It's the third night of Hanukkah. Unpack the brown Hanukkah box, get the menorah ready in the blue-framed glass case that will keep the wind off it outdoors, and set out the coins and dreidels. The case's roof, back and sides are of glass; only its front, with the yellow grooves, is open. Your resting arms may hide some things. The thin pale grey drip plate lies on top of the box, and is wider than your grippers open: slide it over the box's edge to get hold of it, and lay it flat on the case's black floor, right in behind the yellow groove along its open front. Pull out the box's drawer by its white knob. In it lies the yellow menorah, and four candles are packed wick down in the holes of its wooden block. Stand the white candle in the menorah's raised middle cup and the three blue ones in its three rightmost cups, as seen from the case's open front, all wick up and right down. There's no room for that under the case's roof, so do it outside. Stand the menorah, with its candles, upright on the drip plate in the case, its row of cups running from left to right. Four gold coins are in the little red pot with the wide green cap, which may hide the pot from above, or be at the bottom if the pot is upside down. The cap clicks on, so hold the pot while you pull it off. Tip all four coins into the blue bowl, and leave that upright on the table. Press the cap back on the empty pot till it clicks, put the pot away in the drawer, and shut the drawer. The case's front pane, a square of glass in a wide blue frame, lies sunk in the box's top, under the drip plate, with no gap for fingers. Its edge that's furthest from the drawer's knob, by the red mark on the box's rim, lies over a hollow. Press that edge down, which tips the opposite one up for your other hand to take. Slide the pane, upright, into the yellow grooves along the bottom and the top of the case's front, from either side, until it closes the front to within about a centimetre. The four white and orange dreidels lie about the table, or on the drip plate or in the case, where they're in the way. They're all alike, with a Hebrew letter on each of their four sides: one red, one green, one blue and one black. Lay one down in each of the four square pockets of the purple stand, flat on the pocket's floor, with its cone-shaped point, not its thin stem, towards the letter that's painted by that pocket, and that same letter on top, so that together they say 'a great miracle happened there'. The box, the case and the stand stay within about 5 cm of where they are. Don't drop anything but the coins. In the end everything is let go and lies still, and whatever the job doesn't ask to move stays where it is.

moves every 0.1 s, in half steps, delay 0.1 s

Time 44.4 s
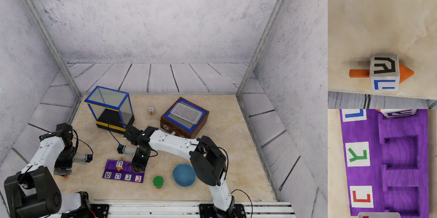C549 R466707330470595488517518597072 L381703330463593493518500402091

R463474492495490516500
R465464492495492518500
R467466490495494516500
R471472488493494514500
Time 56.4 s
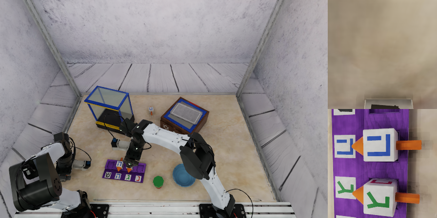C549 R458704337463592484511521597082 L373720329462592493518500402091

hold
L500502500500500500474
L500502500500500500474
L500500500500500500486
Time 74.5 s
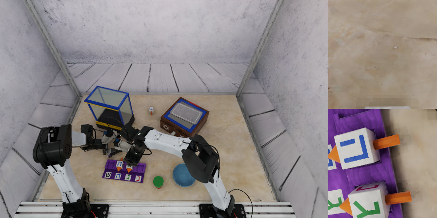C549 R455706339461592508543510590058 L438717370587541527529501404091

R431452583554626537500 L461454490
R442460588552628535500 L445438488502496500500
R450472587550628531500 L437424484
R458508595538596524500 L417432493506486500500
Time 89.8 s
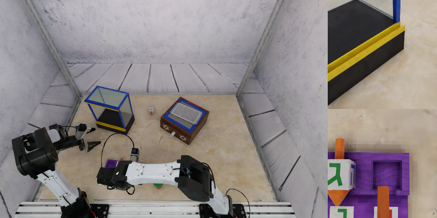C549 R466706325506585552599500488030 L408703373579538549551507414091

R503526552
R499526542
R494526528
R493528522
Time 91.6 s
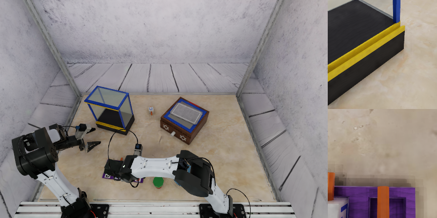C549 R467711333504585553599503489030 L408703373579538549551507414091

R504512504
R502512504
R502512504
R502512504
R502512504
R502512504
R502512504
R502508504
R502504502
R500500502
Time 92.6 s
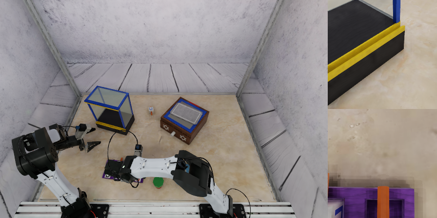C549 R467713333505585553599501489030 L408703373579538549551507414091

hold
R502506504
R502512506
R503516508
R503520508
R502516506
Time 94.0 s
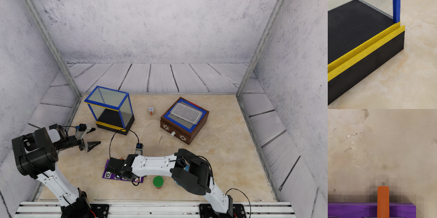C549 R468715336505584554599501489030 L408703373579538549551507414091

R502504504
R504504504
R504504504
R504504504
R504504504
R504504504
R504504504
R504502504502502498514
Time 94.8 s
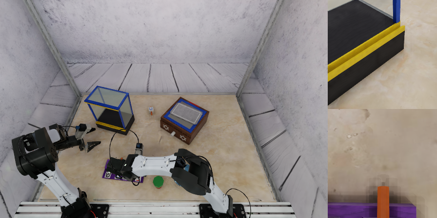C549 R468715337505584554599501489030 L408703373579538549551507414091

R504498502502502498509
R502498502500502498505 L538484473494508498466
L579470449488514497466
R500490494 L613454426484520499481
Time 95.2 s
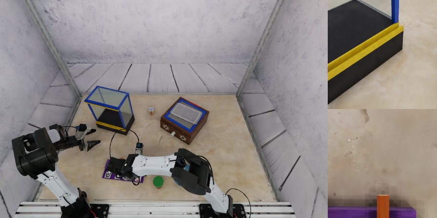C549 R468715337505584554599502489039 L412701370580538547549505413058

R499480490 L627448420484524503500
R499452478 L620444432487522517500
R496422468 L615444446490520531500
R511404489500504504521 L599428484501508542500
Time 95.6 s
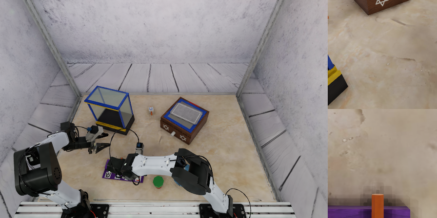C549 R469713337507584554599499488039 L434690358584543532533507406058

R531396508502508504521 L581416515511496549500
R565396548502514504511 L554398555521480547500
R586398583504520504500 L539384580531468540500
R599404606506522504500 L528376590534458528500
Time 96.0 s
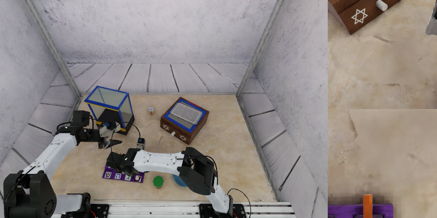C549 R475702342510584554598500482060 L449674359575557534526522406058

R601412606506518502500 L524370593535452520500
R597418598504514500500 L520358595537448508500
R592420594504512500500 L522346595538446500500
R590416594504512500500 L522344597535442490500
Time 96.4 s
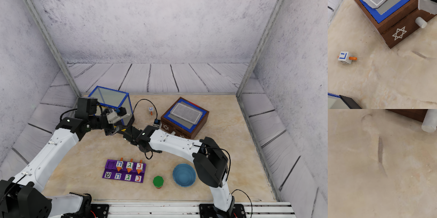C549 R492694362519583553595499468060 L456655369563556554539538416058

R587408599506512502500 L526346598533438482500
R585404599508512503500 L529354606526434470500
R586408597508510503500 L533358610523430460500
R586416595506510502500 L540388624515422451500
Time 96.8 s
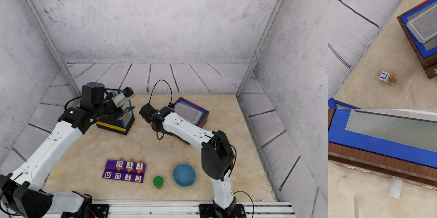C549 R508683381524581554591501458060 L464635380552544573560541432058

R584426595502510500500 L547416633506418443500
R578442595500510498500 L545476633496420444500
R574460591496510498500 L537520630491424447500
R555504571494504498500 L525560613487432455500
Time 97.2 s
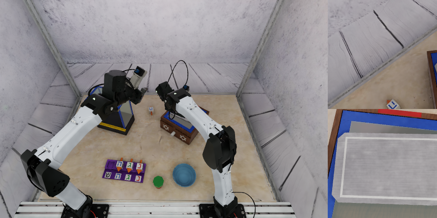C549 R524672399531578554585502448060 L476634397535541584585523453058

R536536554494498500500 L522576599490438463500
R510538523492492503500 L518584585490446469500
R485522515496490506500 L517588577492450472500
R473506510501490508500 L512594567492456476500
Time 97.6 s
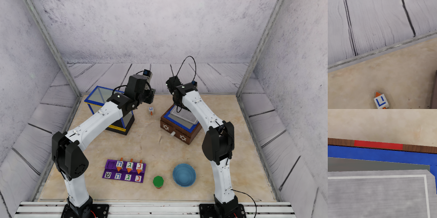C549 R533677405535579551584497446060 L480654409519551584596508473058

R474500506503492510500 L510602559493458480500
R476500504501494510500 L503610548491462487500
R476498502501494510500 L501616542491464491500
R478494501501496510500 L496620536490464493500
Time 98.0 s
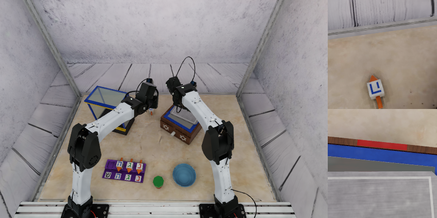C549 R532677406535579551585497447060 L480676414508562578599502488058

R478494501501496510500 L494628534490466495500
R478494501501496510500 L492634533488466497500
R478494501501496510500 L490636533486468497500
R478494501501496510500 L490586529494474498500
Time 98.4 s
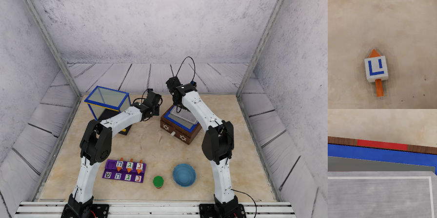C549 R532677406534579551585498447060 L480700416499572570600501501058

R480494501501496508500 L489536523502480500500
R484496501500496506500 L493496518510486499500
R488500499 L496480524514490499500
R490502499 L494482524514490501500
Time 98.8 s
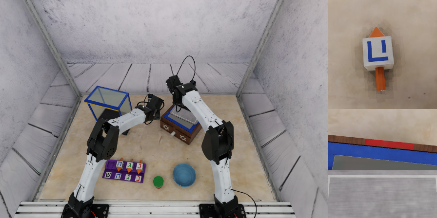C549 R530676406531580552585501448060 L480707416496575566600500505057

R492502499 L493482522514490501500
R492502499 L495482522514492501500
R492502499 L494482524514492501500
R492502499 L494482524514492501500
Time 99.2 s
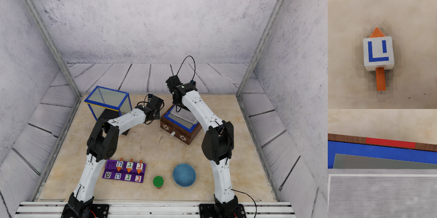C549 R530676406531580552585501448060 L480707416496575566600500505057

R492502499 L495482522514492501500
R494502498 L495482522514492501500
R496500498 L495482522514492501500
L494482524514492501500
L495482522514492501500
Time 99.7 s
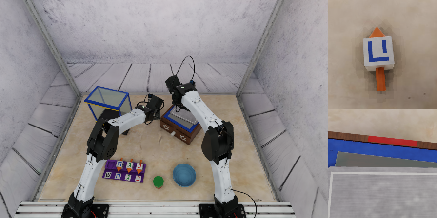C549 R530676406530580552586501449060 L480707416496574567600500506057

L495484520512492501500
L497486518510494501500
L497488518510494501500
L497488518510494499500
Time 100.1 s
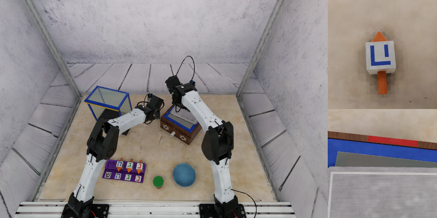C549 R530676406530580552586501449060 L479706417495573568600500507057

L497488518510494499500
L497488518510494499500
L499488516510494501500
L499488516508496501500
L499490516508496501500
L499492514506496500500
L499496512506496502500
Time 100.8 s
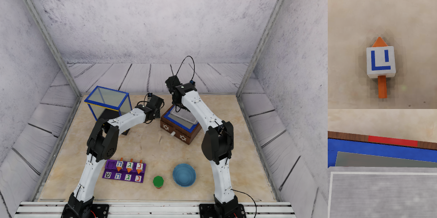C549 R530677406530580552586501449060 L479705417495572569600500508057

L499498510504496502500
L499498510
L497500510
L497502508
L497504508
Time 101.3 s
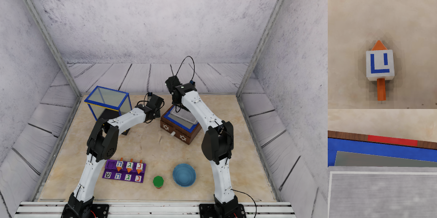C549 R530677406530580552586501449060 L480704418495572570600499508057

L497504508
L494520526502494502500
L491536545502492502500
L489546551502490504500
L481550545500490504500
L480540535500492504500
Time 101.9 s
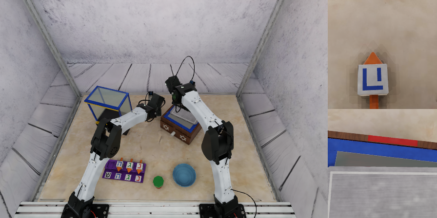C549 R530677406530580552586501449060 L480709424494571570599499510057

L484528529500494504500
L490522525
L489524523
L487530521
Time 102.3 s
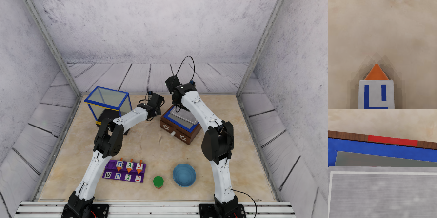C549 R529677406530580552586501449060 L480710427493570571599498512057

L487534521
L487534521
L487534519
L487532519
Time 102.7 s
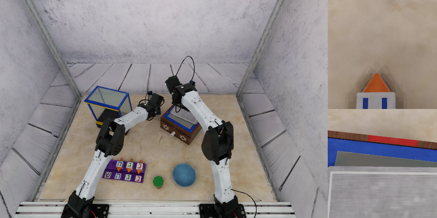C549 R529677406530580552586501449060 L479713430492570571599498513057

L489532519
L491528515
L491524509498502506500
L492520505496502506500
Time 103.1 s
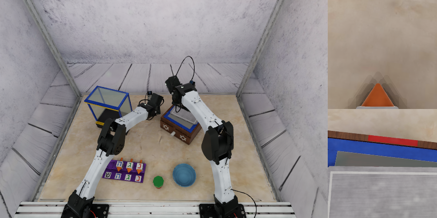C549 R529677406530580552586501449060 L478715432492570571599498514057

L494520502496502506500
L494520502
L492520503
L492520503496502504500
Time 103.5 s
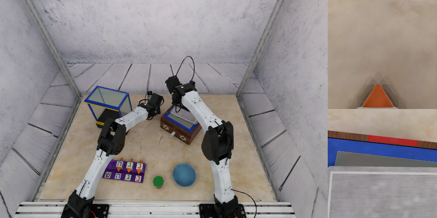C549 R529677406530580552586501449060 L478715432492570571599498513057

L492522503
L492522503
L494520502
L494520502498502504500
L494520502498502506500
L494520502498502506500
L494520502496502504500
L494520502
L494520502
L494520502
L494520502
L494520500
L496516500
L496514502
L498514502
L496514502
L496514502
L496514500
L496514500
L496514500
L496514500
L496514500
L496514500
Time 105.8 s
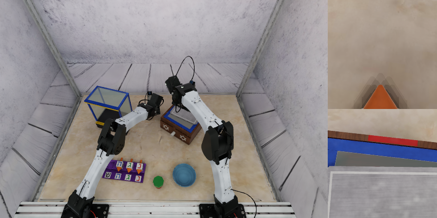C549 R529677406530580552586501449060 L478716433491570571599499513057

L498512500
L500508500
L500506500
L500504500502500502500
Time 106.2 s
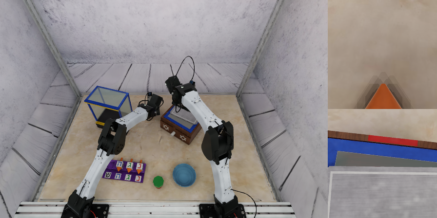C549 R529677406530580552586501449060 L477718432491571570599500513057

hold
hold
hold
hold
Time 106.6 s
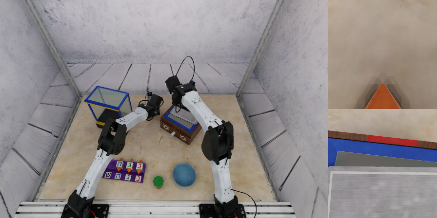C549 R529677406530580552586501449060 L477718433491571570599500512057

hold
hold
L500496502
L500496502
